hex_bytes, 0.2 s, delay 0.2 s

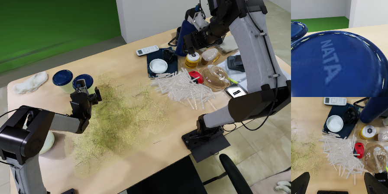R 192 432 499, -21 88 42, 91 2 42, 92. L -313 693 471, -19 29 94, 98 0 20, 92. Camera 742, -1 85 52, 100 1 0

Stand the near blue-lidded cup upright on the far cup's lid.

8008008008008008000008127FF846800800800000
